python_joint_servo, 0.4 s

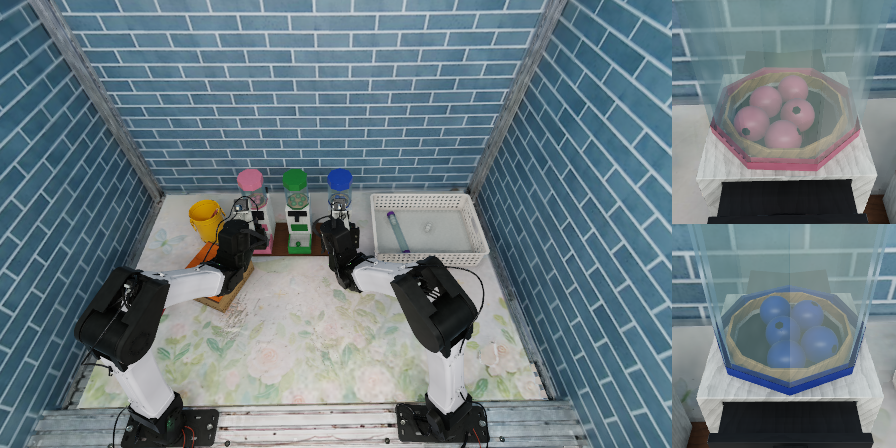R joints 34 111 64 26 33 11, 487 -81 143, 95 -1 -30, -1 -100 0, 12. L joints -23 104 53 32 -20 -7, 487 169 144, 95 -1 -30, -2 -100 0, 12. Camera -120 -62 867, 64 -1 -77, -1 -100 0
right.servo_j([0.599, 1.935, 1.116, 0.460, 0.585, 0.194])
right.gripper.move(0.012)
left.servo_j([-0.394, 1.812, 0.922, 0.561, -0.354, -0.118])
left.gripper.move(0.012)

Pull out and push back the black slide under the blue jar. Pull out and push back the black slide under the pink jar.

right.servo_j([0.641, 1.842, 0.996, 0.470, 0.621, 0.210])
right.gripper.move(0.000)
left.servo_j([-0.429, 1.714, 0.802, 0.571, -0.395, -0.135])
left.gripper.move(0.000)
